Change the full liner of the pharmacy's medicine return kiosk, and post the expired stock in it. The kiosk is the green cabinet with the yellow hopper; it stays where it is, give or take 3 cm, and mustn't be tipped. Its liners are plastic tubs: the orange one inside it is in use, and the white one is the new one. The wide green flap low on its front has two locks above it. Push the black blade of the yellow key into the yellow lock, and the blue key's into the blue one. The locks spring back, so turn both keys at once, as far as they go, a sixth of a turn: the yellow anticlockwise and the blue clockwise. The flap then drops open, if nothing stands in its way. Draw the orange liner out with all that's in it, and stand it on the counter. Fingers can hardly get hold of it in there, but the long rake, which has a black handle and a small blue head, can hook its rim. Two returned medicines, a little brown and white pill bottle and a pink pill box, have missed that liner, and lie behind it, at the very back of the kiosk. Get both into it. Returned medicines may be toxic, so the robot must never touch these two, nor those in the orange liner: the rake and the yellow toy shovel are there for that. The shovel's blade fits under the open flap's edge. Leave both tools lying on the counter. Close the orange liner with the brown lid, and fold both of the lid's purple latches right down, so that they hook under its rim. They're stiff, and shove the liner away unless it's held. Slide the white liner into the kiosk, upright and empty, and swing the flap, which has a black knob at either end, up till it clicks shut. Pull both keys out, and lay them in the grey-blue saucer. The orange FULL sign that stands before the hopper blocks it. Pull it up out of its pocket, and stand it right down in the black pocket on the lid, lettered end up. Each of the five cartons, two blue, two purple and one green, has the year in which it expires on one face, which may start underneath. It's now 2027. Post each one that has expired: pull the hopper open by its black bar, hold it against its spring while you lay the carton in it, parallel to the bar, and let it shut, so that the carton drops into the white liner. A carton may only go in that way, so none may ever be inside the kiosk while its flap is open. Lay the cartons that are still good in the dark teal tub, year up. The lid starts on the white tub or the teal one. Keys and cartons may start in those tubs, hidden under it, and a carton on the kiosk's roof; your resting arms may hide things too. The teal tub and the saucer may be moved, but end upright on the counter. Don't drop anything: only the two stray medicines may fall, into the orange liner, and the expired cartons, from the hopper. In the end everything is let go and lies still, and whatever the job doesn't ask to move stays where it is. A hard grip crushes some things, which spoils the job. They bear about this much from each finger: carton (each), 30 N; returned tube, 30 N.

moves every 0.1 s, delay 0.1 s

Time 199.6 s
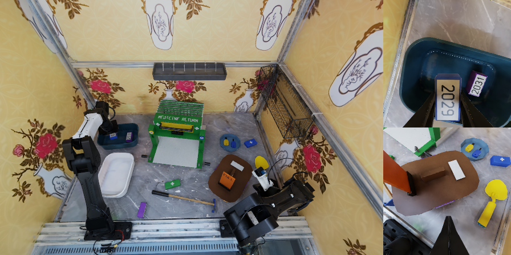C550 R576694323466575557585499553000 L381701408488595529593500537040

L501497504
L501498503
L500498502
hold
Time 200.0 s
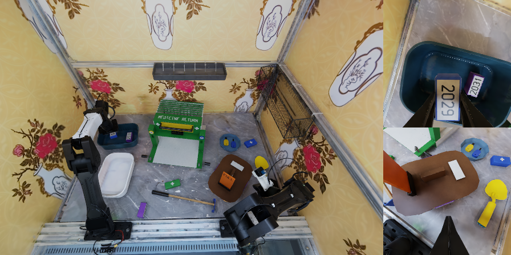C550 R576694323466575557585499553000 L381700409489594531593499537040

hold
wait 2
L500515500
L500529499
L500541497
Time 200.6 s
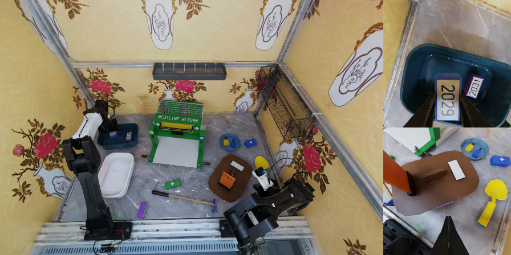C550 R576694323466575557585499553000 L380700410488594532593499537040

L501544494
L500535498
L499530500
L499526501
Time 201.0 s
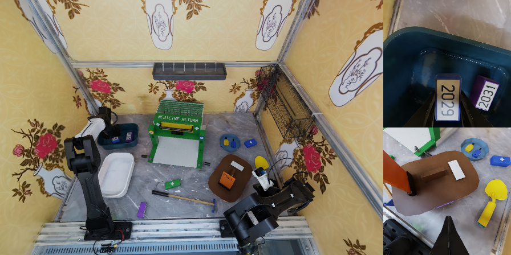C550 R576694323466575557585499553000 L381711408489594531593499537040

L500526499
L500524498
L500522497
L500519496497500499500
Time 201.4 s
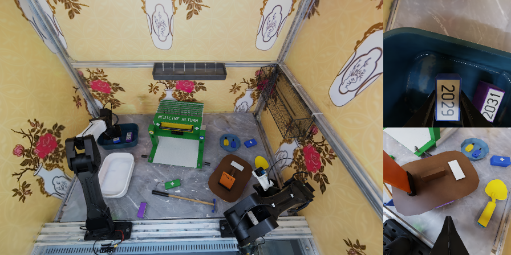C550 R576694323466575557585499553000 L380714410488593534593498537040

L500516495497500499500
L500514494497500499500
L500514493497500499500
L500514493496500499514
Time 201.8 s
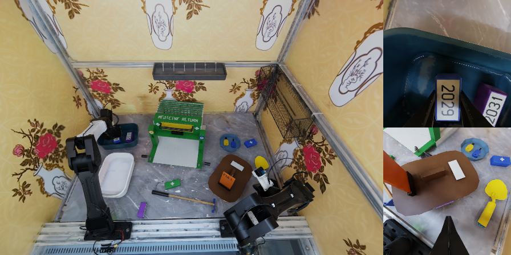C550 R576694323466575557585499553000 L380715411488593534593498537040

L501514493496500499514
L501511494497500500510
L501506495
L500502498
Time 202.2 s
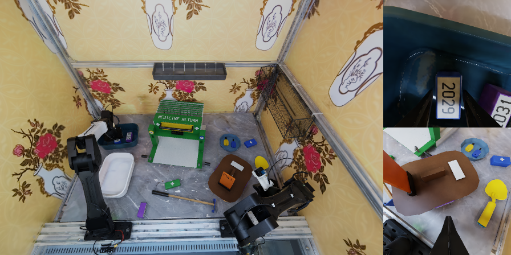C550 R576694323466575557585499553000 L381718409488594532593499537053

L499498501
L500498501
L500498501
L500498501
L500498501
L500498501
L500498501
L500498501
L500498501
L500498501
L500498501
L500498501
L500498501
L499498501
L506475492500501500500
L513452483
L515434472499502501500
L517421466500502503500
